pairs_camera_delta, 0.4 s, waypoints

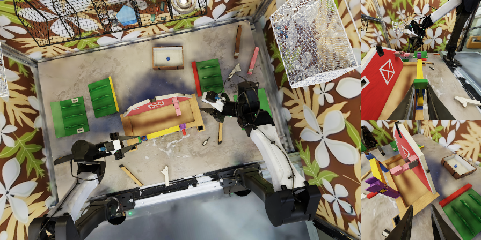R 95 -59 719, -80 -17 58, 32 -93 18, 31. L -166 79 688, 96 -27 6, 27 96 -8, 23. Camera 867, 0 -8 -100

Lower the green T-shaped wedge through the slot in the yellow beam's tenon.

R: position x=+0 y=+0 z=+0 | L: position x=-1 y=-2 z=-8 rotation rx=+1.3 ry=+0.0 rz=-0.4 grip=-23
